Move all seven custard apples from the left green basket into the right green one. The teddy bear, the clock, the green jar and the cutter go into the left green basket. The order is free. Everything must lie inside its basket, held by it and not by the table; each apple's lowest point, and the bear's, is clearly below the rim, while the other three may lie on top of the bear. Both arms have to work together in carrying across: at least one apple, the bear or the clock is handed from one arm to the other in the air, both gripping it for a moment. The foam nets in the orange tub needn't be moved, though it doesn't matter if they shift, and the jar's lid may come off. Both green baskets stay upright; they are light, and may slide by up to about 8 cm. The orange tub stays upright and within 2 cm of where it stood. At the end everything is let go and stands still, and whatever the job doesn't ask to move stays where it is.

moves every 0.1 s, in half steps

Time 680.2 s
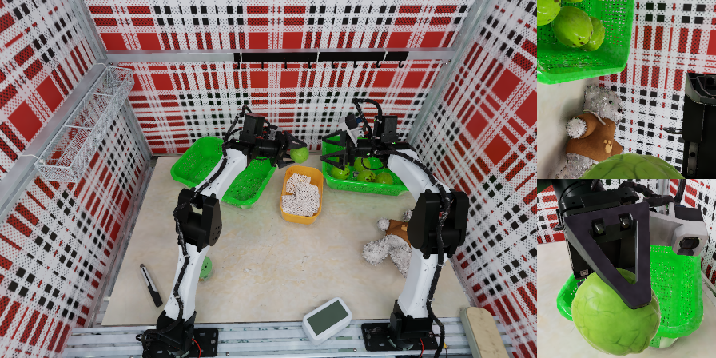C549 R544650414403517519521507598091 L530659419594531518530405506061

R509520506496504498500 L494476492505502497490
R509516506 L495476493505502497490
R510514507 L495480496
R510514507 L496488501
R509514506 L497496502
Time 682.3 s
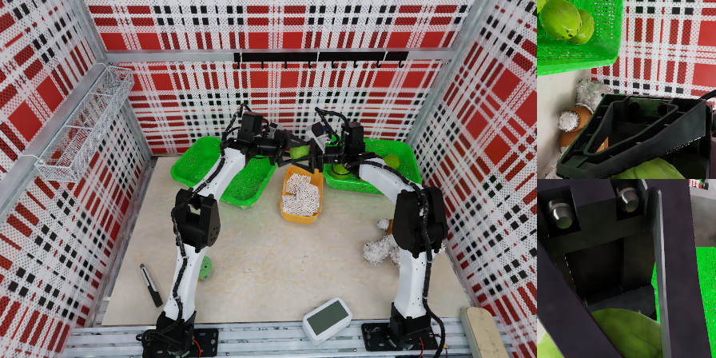C549 R522659415404519519522511597063 L529656417595528516528404504061

R499486506506502501460 L499502506
R499486506506502501460 L499502506
R499488506 L499502506
R499488506 L499502506
R499488506 L499502506501496502533
R499486506 L499502506501496502533
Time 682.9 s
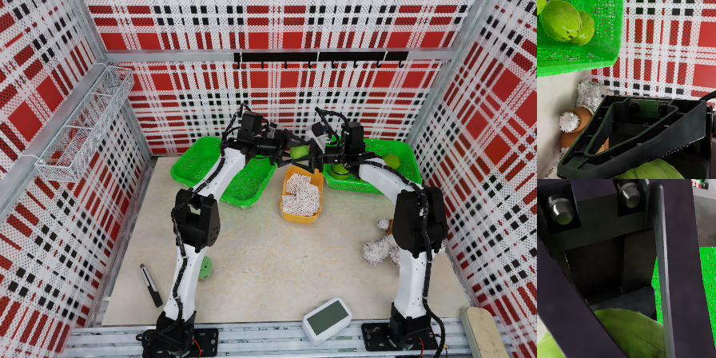C549 R522659415404519519522511597063 L529656417595528516528404503065

R499488506 L499502506501498502528
R499488506
R501488504
R502490506
R523492508503502500490 L479498491
R544496510502500499490 L456492483500504503500
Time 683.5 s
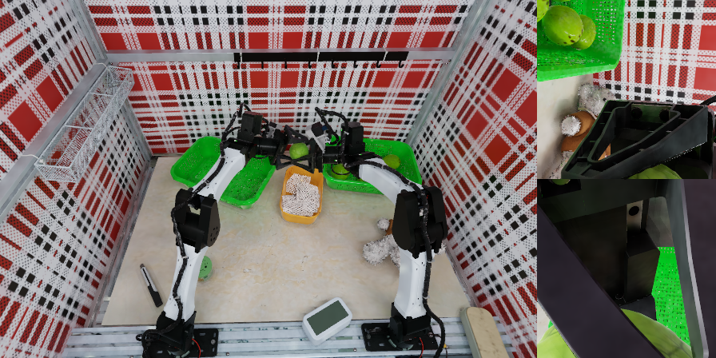C549 R522659415404519519521511597063 L529656418594528518528404503093

R593504524497514495490 L430494439503510515500
R635508539491526491490 L414494397509518523500
R672524559484554484490 L443514351512524538500
R682532566480572475490 L480532327516528547500
R678534557477582472490 L507554321516530553500
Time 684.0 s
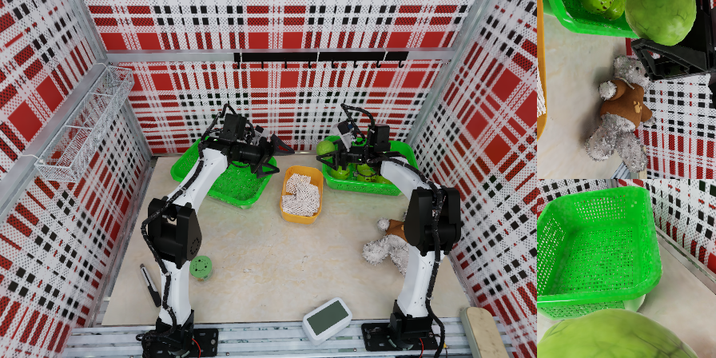C549 R549665425413529541547517587063 L516653398589543515545411491093

R676530554476584470490 L519574317512530555500
R678530547476584473490 L516578322512530558500
R684534548474586474490 L507576331515526558500
R693538547474590474490 L503568336523528557500
R697538546474590474490 L502566337528528556500
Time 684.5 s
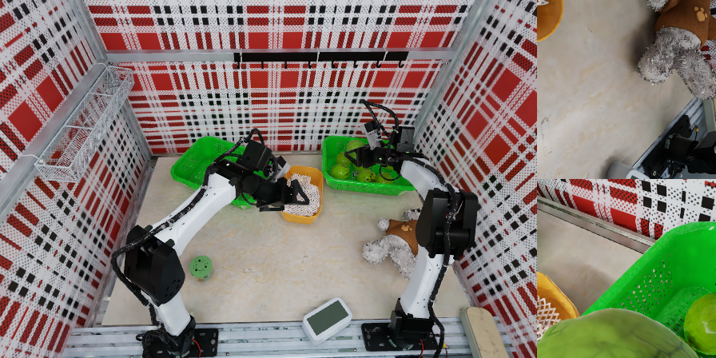C549 R580674434448550569584518550063 L522661362573568506565432467093

R696534544476590473490 L500566338533530557500
R696534547476590473490 L499566344538530557500
R696546547476590473490 L496568346543532557500
R697558542473590475490 L492568351548534557500
R674564548478576479490 L493564353549534556500
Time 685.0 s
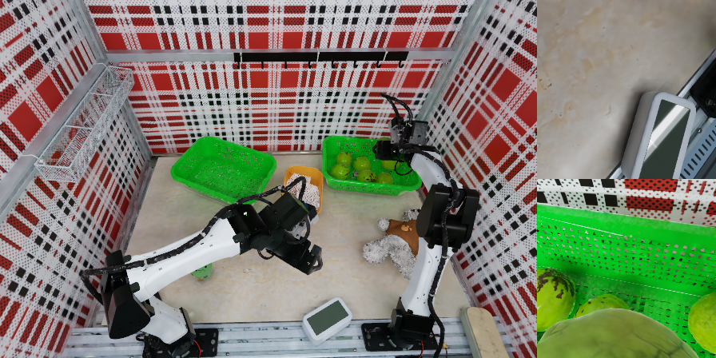C549 R612680445494564577600508502063 L526668325554583509565465433093

R653564553486562483490 L497560355552534552500
R605566541491542487490 L503572356544536547500
R567566526494526492490 L508588359537536545500
R540542508495516493490 L506604422524518537500
R532510507501512494490 L505610479515504528500
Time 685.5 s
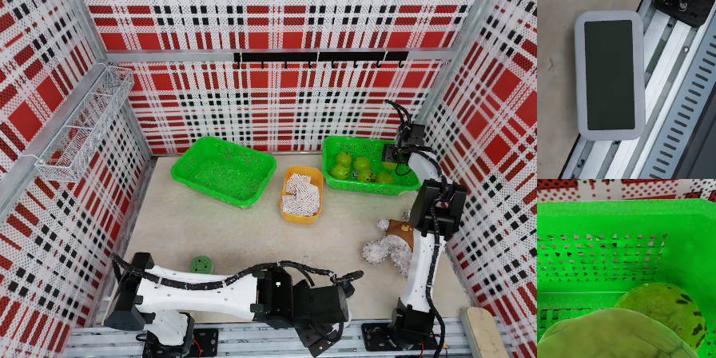C549 R626695451511570571598502482063 L531678294541590513544494410093

R527488507505510494490 L497578520510492517500
R526482506507508495490 L498546521507490510500
R526482506507508495490 L499528513505492507500
R526482506507506495490 L494528509504494509500
R523484505505506494490 L491530509504494509500
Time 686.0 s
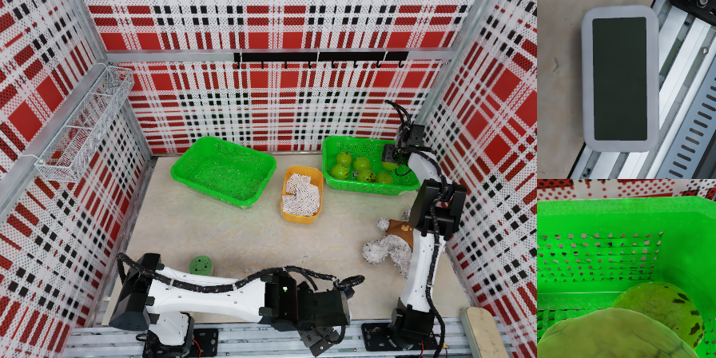C549 R626695452512570571598502481063 L532682296539590516545497411093

R523484505505506494490 L489530508503494510500
R522484507505506494490 L489530508503494510500
R523484505505506494490 L487532506504494512500
R523484505505506494490 L487532506504494512500
R526484506505506494490 L487532506504494512500
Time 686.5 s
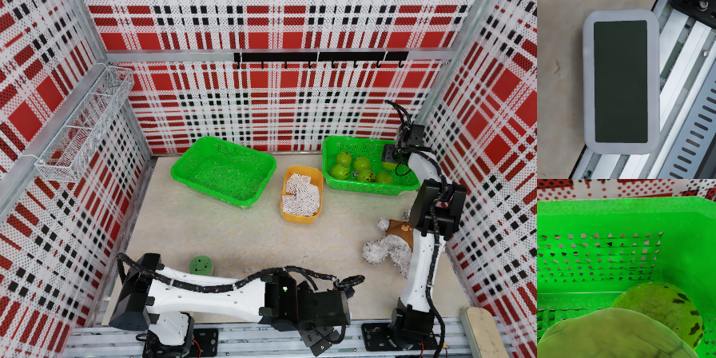C549 R626695452512570571598502481063 L532682296540590517545497411093

R526484506505506494490 L487532506502494513500
R525484507505506494490 L486532505502496513500
R523484505505506494490 L488530504501496512500
R523484505505506494490 L488526504503496510500
R525484507505506494490 L488524504501496509500
R523484505505506494490 L488524504501496509500
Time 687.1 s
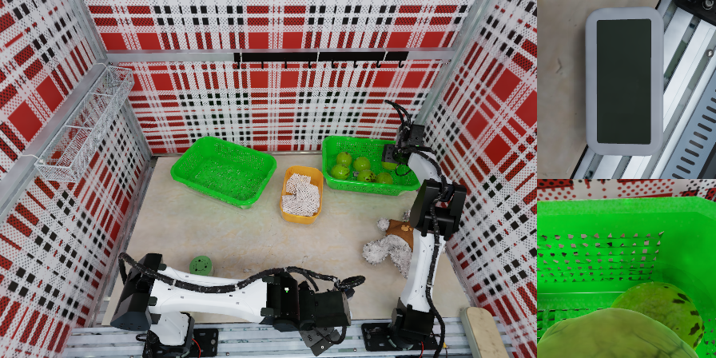C549 R626695452512570571598502481063 L532683297539590518546498411093

R523484505505506494490 L488524504501496509500
R526484506505506494490 L490522503501496509500
R526484506505506494490 L490522503501498509500
R526484506505506494490 L490522503501498509500
R523484505505506494490 L490522503501498509500
R523484505505506494490 L490522503501498509500
R519486506505504497490 L490522503501498509500
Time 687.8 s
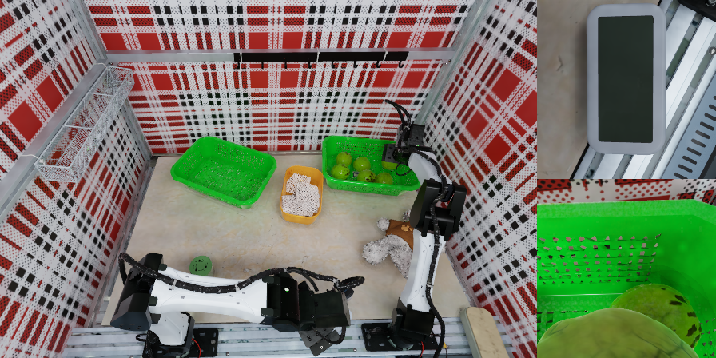C549 R627695452513569571598502481063 L532684297538591518546498411093

R516486506505504497490 L491520501501498509500
R515486507505504497490 L494514502500498507500
R515490504505504497490 L494508502
R515490504505504497490 L494502502
R515490504502504496490 L494502502
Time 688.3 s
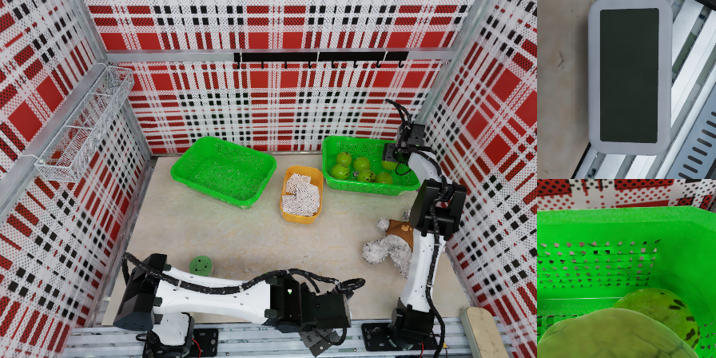C549 R627694452513569572598502481063 L531686297536592518547500412093

R514492502 L494502502
R514492502 L494502502
R514498500 L494502502
R513502498 L494502502
R513502498 L496502501
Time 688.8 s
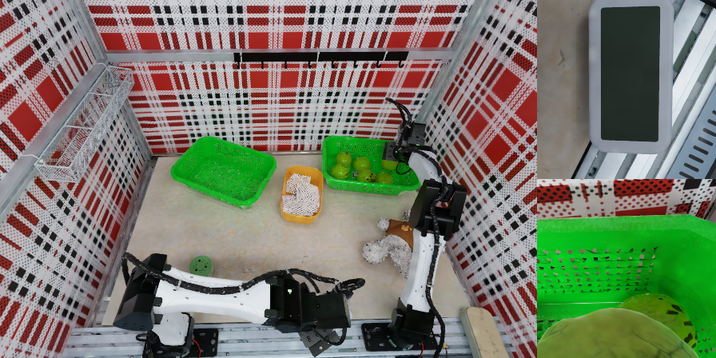C549 R627693453513568572598501481063 L531686297535592518547500412093

R513502498 L496500501
R515502497
R515502497
R513502498
R513502498
R515508504500504497490 L525508504500502493500
R519514509 L550518508499504488500
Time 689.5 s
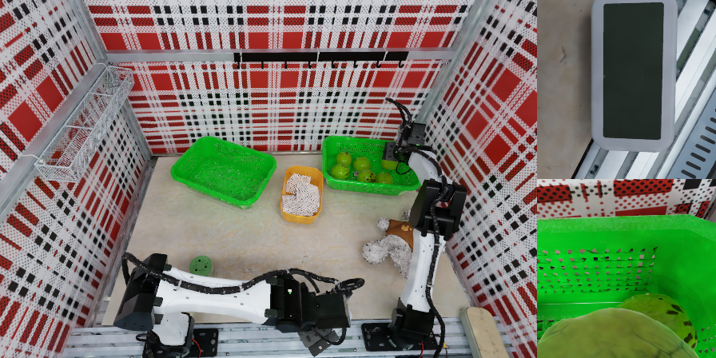C549 R627693453513568572598501481063 L531686297535592519547500412093

R520532518502504496490 L572554518501504487500
R521550527 L582586522500506490500
R525566531 L570594519500506493500
R524570534 L556584514498506494500
R525558531 L546562506499508491500
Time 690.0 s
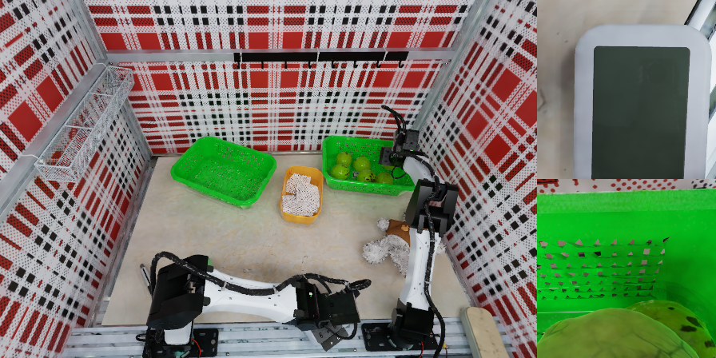C549 R628703458514568572598501480063 L540704303533592520549502413093

R526546526 L542548504499508491500
R522554514497502500490 L532548504498506494500
R521564505493502500490 L524550503496506498500
R518566494488502501516 L514534500497506500460
R517566486486504500516 L512518496498506497460
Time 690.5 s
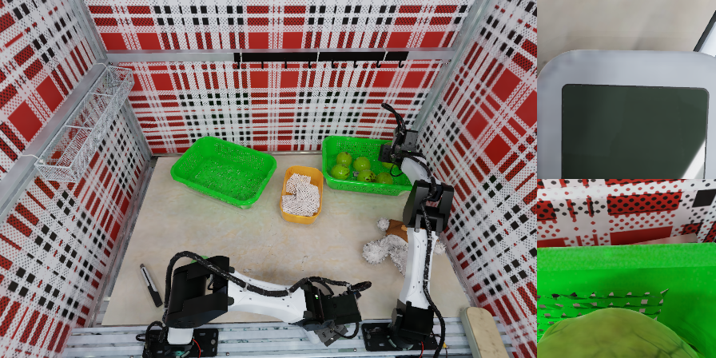C549 R630703463515562577598501480070 L544713304533592520548502413073

R516566481484504502515 L511504495498506497460
R513562481484502502500 L510502493498506497460
R513562481484502502500 L510502493498504497460
R512560482484502502500 L510502493498504497460
R507542468481502504500 L493484493497504502490
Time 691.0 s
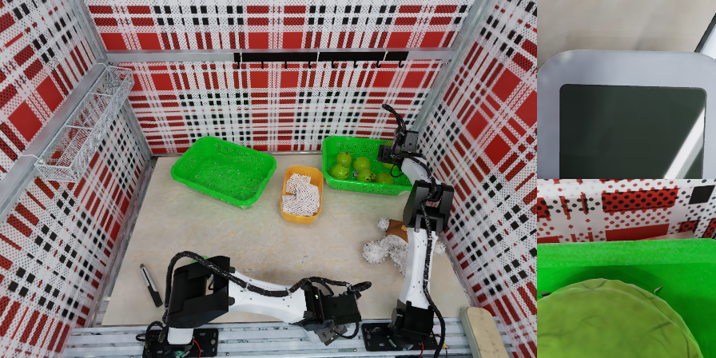C549 R630704463515562577598501480078 L544713304533592520548502412071

R502526454479504505500 L474466491495504511490
R492494413467518519500 L458418500495500513490
R482462371453532534500 L447368508496496512490
R473416355461546538500 L453322524497490502490
R473374362477554533500 L467296533499488491490
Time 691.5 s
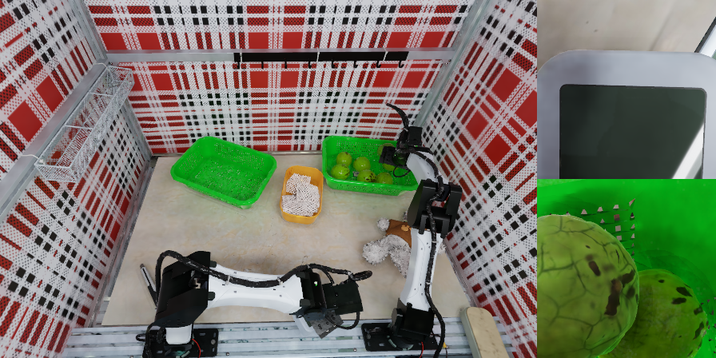C549 R628699449515576563594509466078 L537697307525595520551505414071

R459380350488558521500 L469314564501488484490
R447408336492558513500 L462346588503492483490
R437454319490558507505 L440400616504494488490
R440478319491558501505 L432434629505498489490
R447488315492560499505 L431454635505500489490
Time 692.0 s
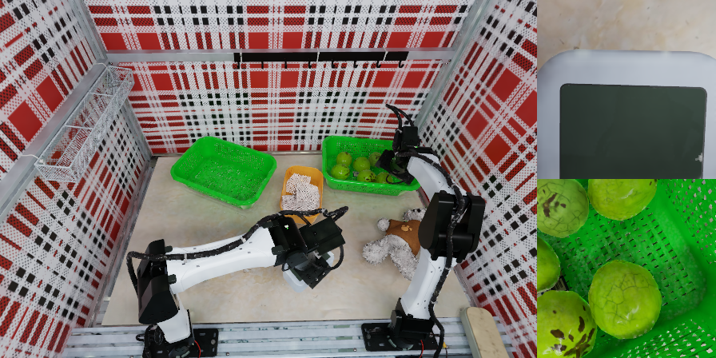C549 R614685418526581552578513439083 L528675331528592526563502422071

R452490308490560497500 L434464635506502488490
R457486305491562494500 L438474633506502488490
R460484303491564491500 L441476635508502487490
R460486300493564490505 L445474637510502486490
R463490296492564489505 L452476642511502485490
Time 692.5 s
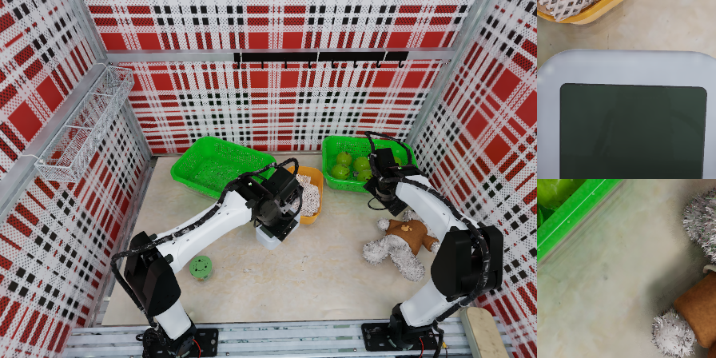C549 R598683385539584538557511418087 L508675361524592530572503431071

R466490301490562490505 L460474651513502484490
R471488307490562490500 L462470657516502484490
R472498333489546488500 L461468655516500484490
R472506353487532485500 L458468655514500485490
R503526397484522482500 L455472655514498485490
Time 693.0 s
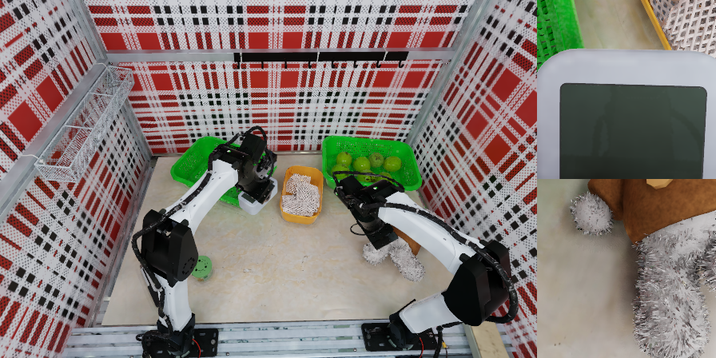C549 R582683358544586527538509408090 L493675393523591535580503440071

R532542438482518481500 L453478654513496488490
R547534462484514482500 L450498651512494489490
R539518475487508485500 L452514650513494491490
R528504480491504487500 L467552629511496492490
R526500481492502489500 L478580611510498493490
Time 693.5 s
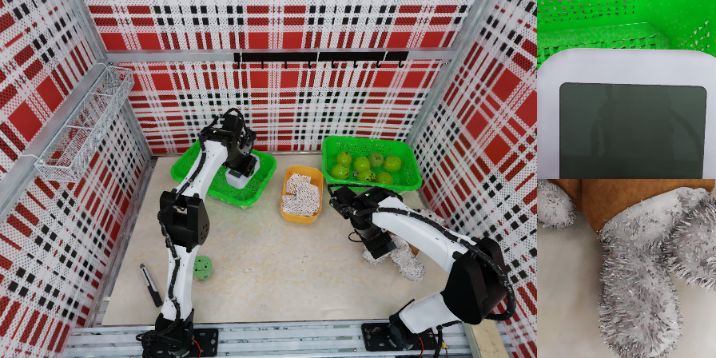C549 R584687354548585520533504406090 L479684422519590540587504450071

R526500481492502489500 L501582563503502493490
R526500481492502489500 L518564539503506493490
R525500480492502489500 L527516525509508491490
R525500480492502489500 L527486520513508491490
R523500481492502489500 L527478520513508491490
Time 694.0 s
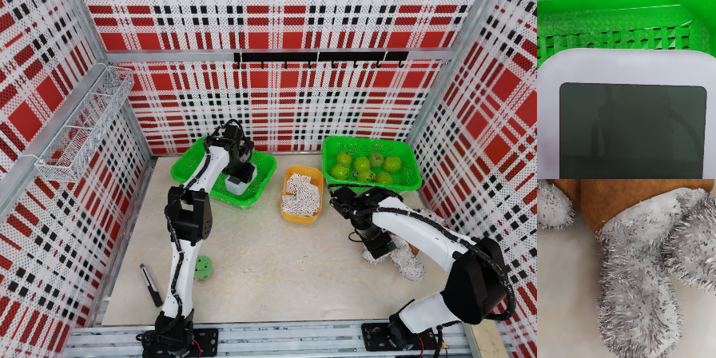C549 R584687354548585520533504406090 L477697426517592536587502452071

R523498481492500489500 L526480516511508492490
R523498481492500489500 L525480514511508492490
R523500481492500489500 L525480514511508492490
R523498481492500489500 L523480515511508492490
R523498481492500489500 L525478514511508492490
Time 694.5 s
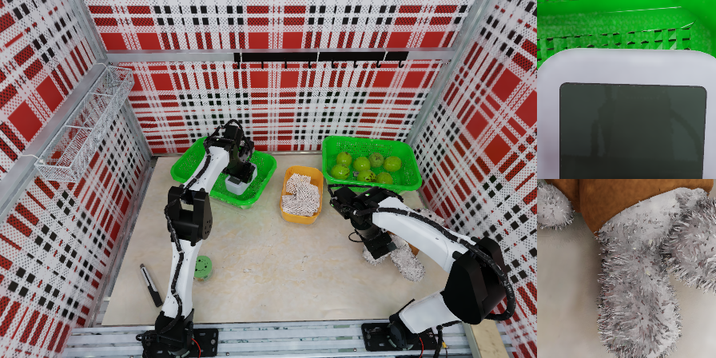C549 R584688354549585520533503406090 L477698426518592536587502452071

R522498482492500489500 L525478514511508492490
R522498482492500489500 L524478513509508491490
R522498482492500489500 L524478513509508491490
R522498482492500489500 L524478513509508491490
R522498482492500489500 L524478513509508491490
R521498485495500489500 L524478513509508491490
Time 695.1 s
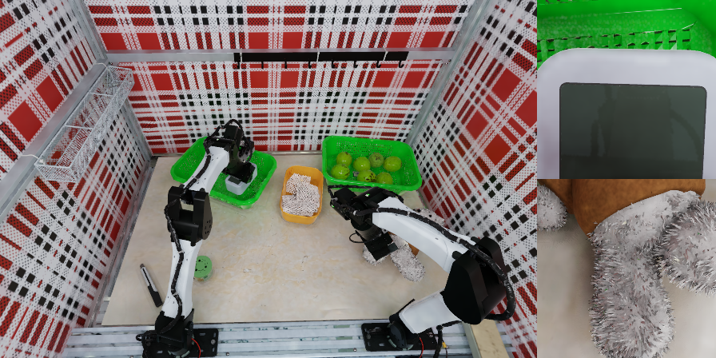C549 R585688352550585518533501406090 L477698426518591536587502452071

R517498490496500491500 L524476513509508491490
R511496495 L521478512510508493490
R508496497 L516482513508506494490
R506496498 L514488510508504497490
R504496499 L511488509508504497490
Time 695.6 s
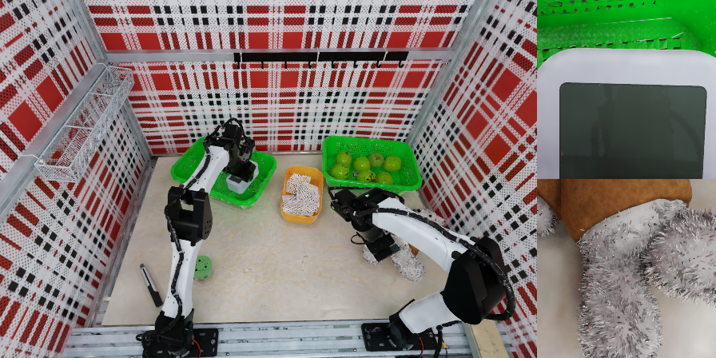C549 R586688351552584517533499406090 L478696427520591537587501450071

R504498499 L510488510508504497490
R506496501 L509488509506504498490
R506498501 L510488507505504497490
R504496499 L510488507505504497490
R503498500 L510488507505504497490
R503498500 L510490507506504498490
R503498500 L509490506506502498490
R503498500 L507490507506502498490
R503498500 L509508509502502499490
R503498500 L510526510497502500490
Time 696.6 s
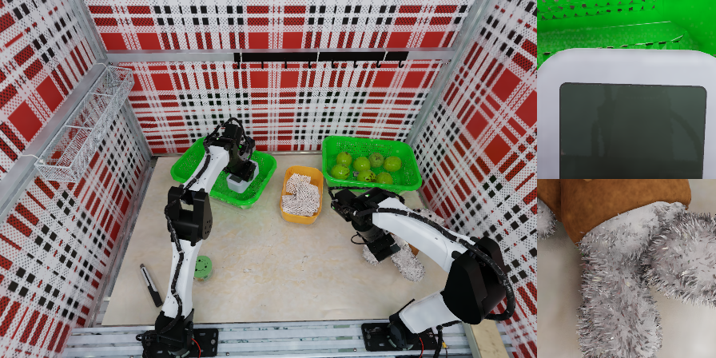C549 R586687351552583517533499405090 L478696428521590538586501450071

L513554515496502501490
L514574517491502501490
L515570511493502500490
L515552511
L514520510503502498516
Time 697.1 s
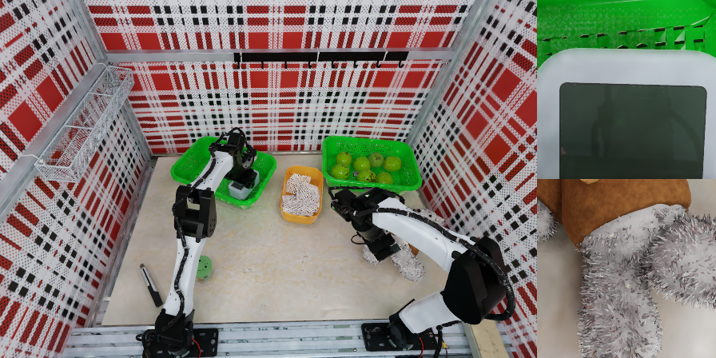C549 R587687351553583517533499406090 L479710429519593531586499450071

L514500510506502498516
L515498507506502498515
L513500501
L512500499
L511502495
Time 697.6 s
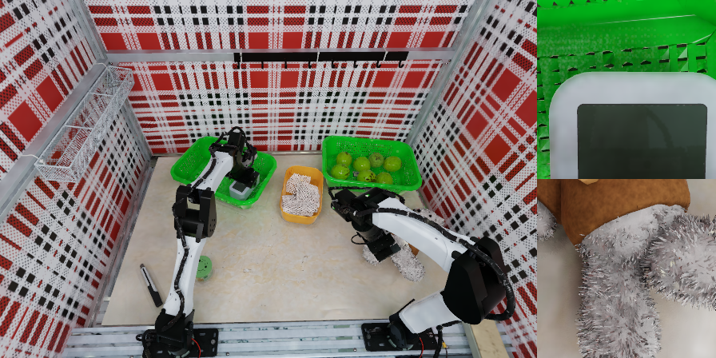C549 R587687351553583517533498406090 L479709431520592534586500450086

L506484481496502501500
L501466467491502501500
L489418457494490502500
L478366455502478499500
L457338430509462499500
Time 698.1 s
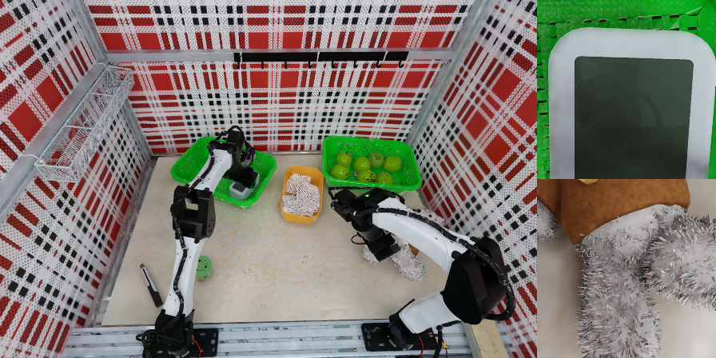C549 R587687351553583517533498406090 L477703426518593531589498454086

L439332408513450498500
L422378369507446500496
L411426362504444499500
L402472352498444501493
L398492349497444502495
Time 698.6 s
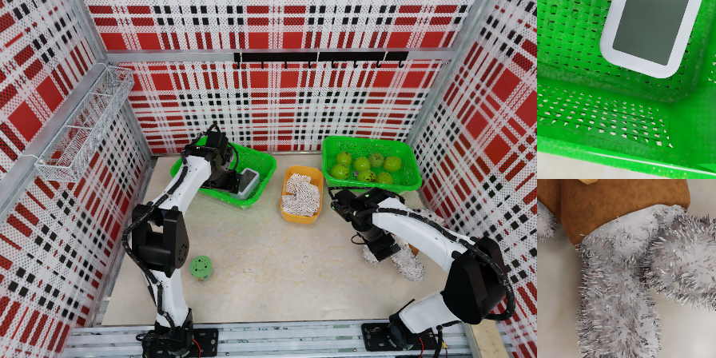C549 R587687351553583517533498406090 L464684397509593535598498481080

L399492348497446502494
L403486346500446503500
L403484343500448503494
L406492336495450503495
L408498330491452504493
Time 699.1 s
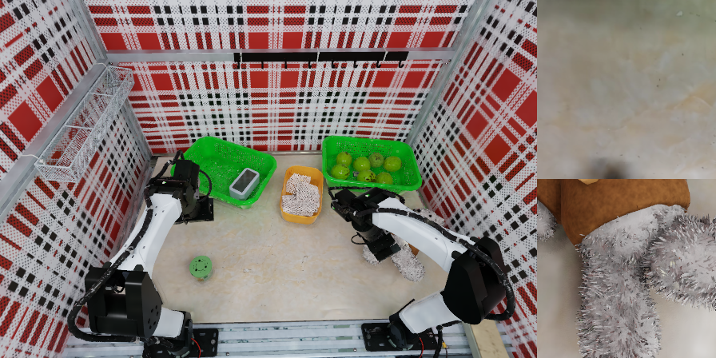C549 R587687351553583517533498406090 L446681367499593536599497512071

L409504324486452505500
L413508323485458503494
L418510323484462502500
L421506338490468503494
L429504352492474503500
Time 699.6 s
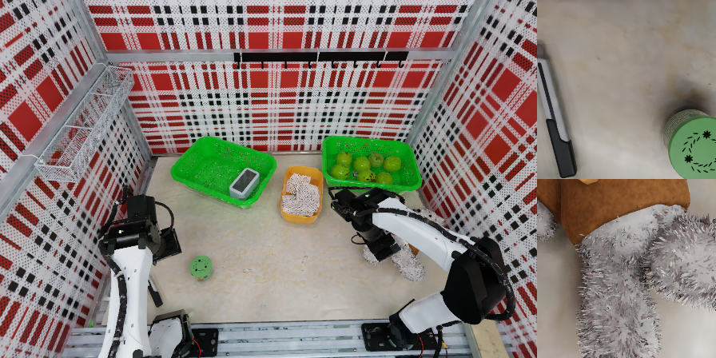C549 R587687351553583517533498406090 L426678336486593534590498543062

L434520370491472501495
L442540384489468498500
L467564430488484494500
L491576474491500494500
L507554503497514495500
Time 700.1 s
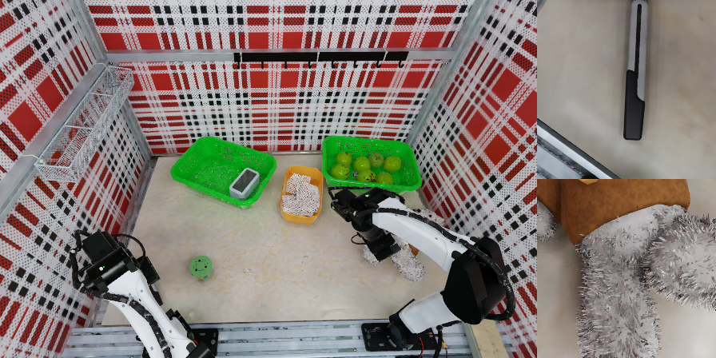C549 R587687351553583517533498406090 L415685319480594526579500562059

L504528509503510500500
L499506508505506504500
L501506504
L503510500
L504510499
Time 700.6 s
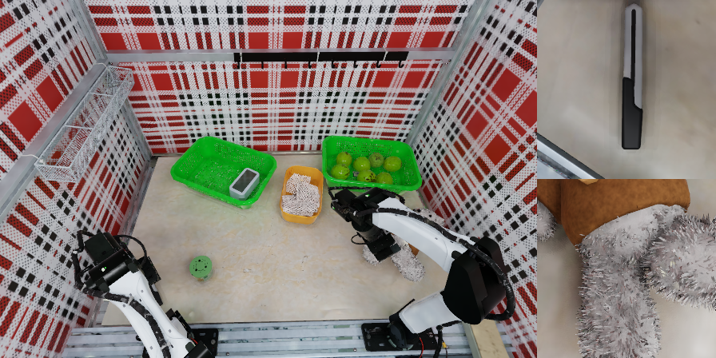C549 R587687351553583517533498406090 L415686320479594528580500560059

L506510498
L506510498
L506510498
L506510498
L506510498
L506510498
L506510498
L506510498
L504506499
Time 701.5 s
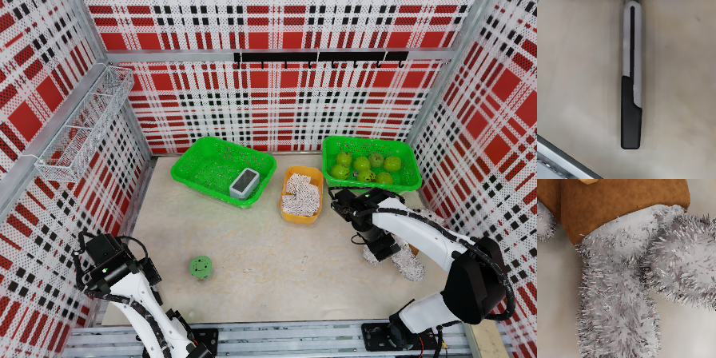C549 R587687351553583517533498406091 L415687320479594528580500560059

hold
hold
hold
L487510516505498504500
L473520531509492509500
L463556548513488511500
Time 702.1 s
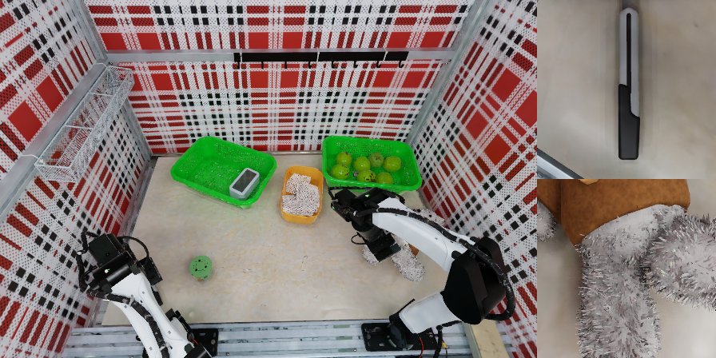C549 R587687351553583517533498406091 L415690323479593530581500559059

L455582561514484512500
L456606556509486509500
L454606552507490507500
L457584540506490508500
L464566533506492508500
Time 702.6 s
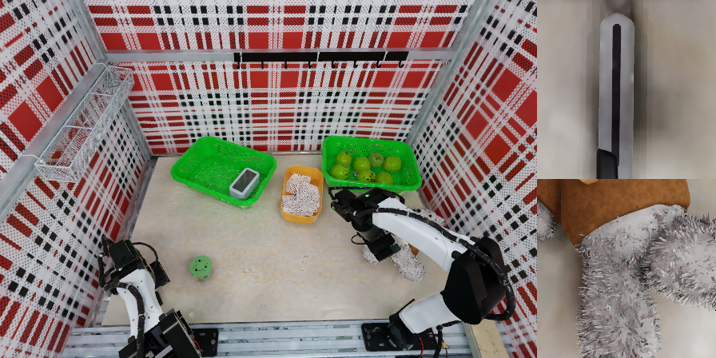C549 R587687351553583517533498406091 L412714329482594527580498561059

L473544521503494508500
L483536510501494504500
L486520505500494503460
L490510500500494503460
L493504500498496501460
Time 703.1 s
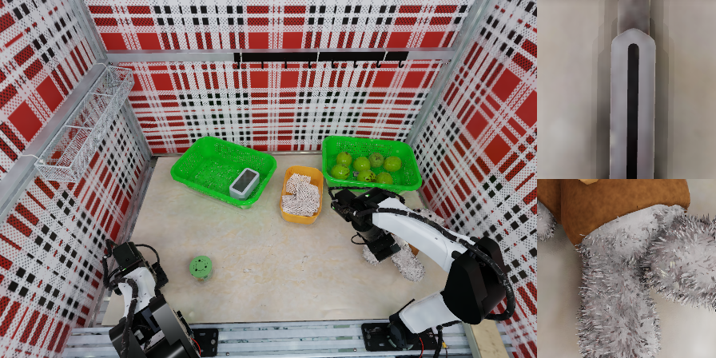C549 R587687351553583517533498406091 L410719331480594527579499561020

L498504497497496500480
L497504495497496500481
L497504495497496500482
L497504495497496500482
L510488480491496494490
L525472463485498489490
L534418471486510490490
L533372488491524494490
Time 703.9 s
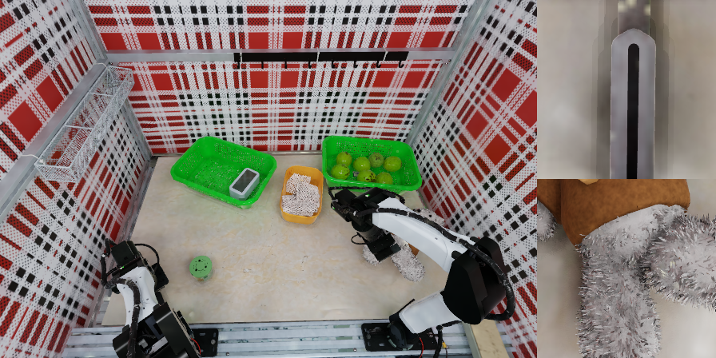C549 R587687351553583517533498406091 L412713328482595524580499560020

L526338536505536504490
L525334566511542509490
L544378599510546507490
L555414625509546506490
L565458643507546503490
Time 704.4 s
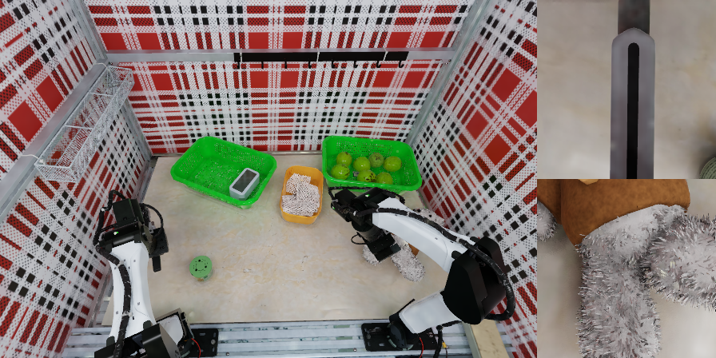C549 R587687351553583517533498406091 L420686348487591539595500530019

L562478652507540503490
L558482660511538505490
L556474669516540508490
L556474669516542508490
L558480665515544507490
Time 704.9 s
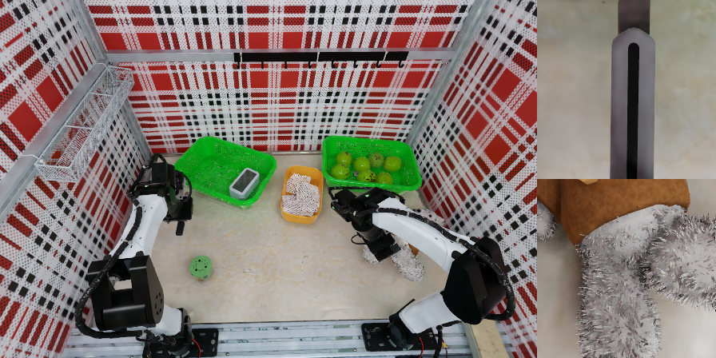C549 R587687351553583517533498406091 L434686378499592540600501500019

L560480664515544507490
L564480666513546505490
L567484663512548504490
L567488656510550503490
L569494655510550503490
